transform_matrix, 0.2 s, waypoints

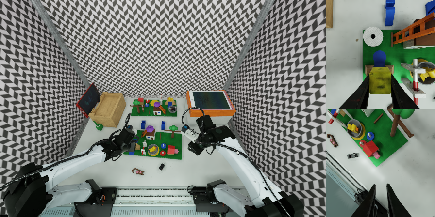R 206 -201 153, 15 31 -94, 70 -71 -12, 22. L 261 152 80, 50 -6 -87, -11 -99 1, 36. Camera -47 -54 795, 64 1 -77, 0 -100 -1
right matrix: 0.702 0.696 0.151 0.206 0.634 -0.707 0.314 -0.201 0.326 -0.124 -0.937 0.153; gripper: 0.022
left matrix: 0.860 -0.113 0.497 0.261 -0.095 -0.994 -0.061 0.152 0.501 0.005 -0.866 0.080; gripper: 0.036

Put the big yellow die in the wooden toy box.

right matrix: 0.701 0.696 0.152 0.206 0.634 -0.707 0.314 -0.201 0.326 -0.124 -0.937 0.153; gripper: 0.021
left matrix: 0.866 -0.130 0.482 0.257 -0.115 -0.992 -0.060 0.155 0.486 -0.003 -0.874 0.107; gripper: 0.026
